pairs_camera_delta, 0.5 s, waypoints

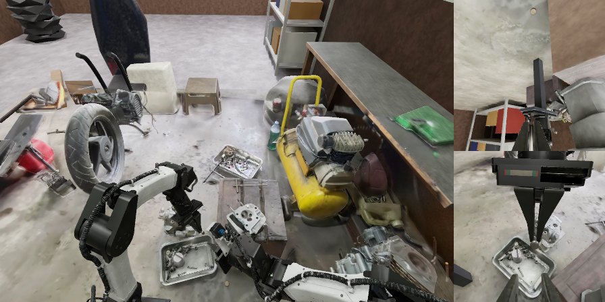R -45 292 681, -71 -9 70, 62 -57 54, 22. L -100 274 740, 43 85 30, 68 -52 51, 5. Camera 1118, 1 -70 -71

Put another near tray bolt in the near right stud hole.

R: position x=-9 y=-20 z=-9 rotation rx=+3.3 ry=-3.2 rz=+5.3 | L: position x=+0 y=-9 z=-21 rotation rx=-2.0 ry=-1.9 rz=-2.9 grip=-5
